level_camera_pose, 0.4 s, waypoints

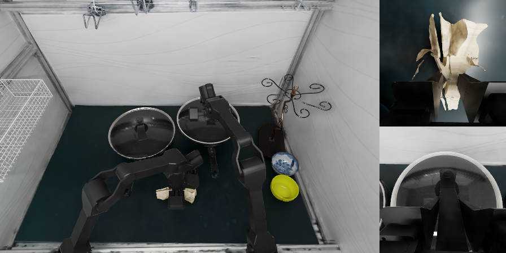R 93 745 698, 2 80 60, 100 -2 0, 27. L -50 861 376, -3 100 -2, 3 -2 -100, 18. Camera 890, 0 76 65, 100 0 0
R523686425502580560600498500027 L487715344497600498503498400018

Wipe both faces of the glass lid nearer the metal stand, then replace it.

R523687425502581559600497500060 L487715344497600498503498400057
